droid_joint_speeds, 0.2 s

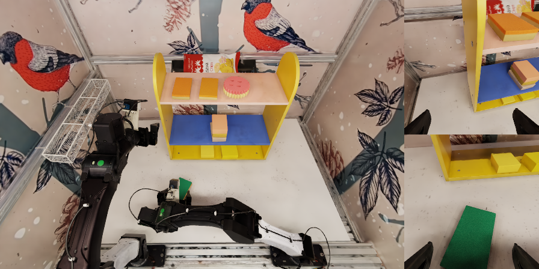R joints 80 148 125 -60 61 84, 233 169 71, 86 -11 -49, -13 -99 -1, 94. L joints -3 62 77 -36 9 4, 344 262 397, 91 -19 -37, -20 -98 -1, 93. Camera -122 57 898, 64 0 -77, 0 -100 -1

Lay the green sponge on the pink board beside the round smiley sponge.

[0.00, -0.02, -0.03, 0.04, 0.00, -0.01, 0.00, 0.00, 0.00, 0.00, 0.00, 0.00, 0.00, 0.00]
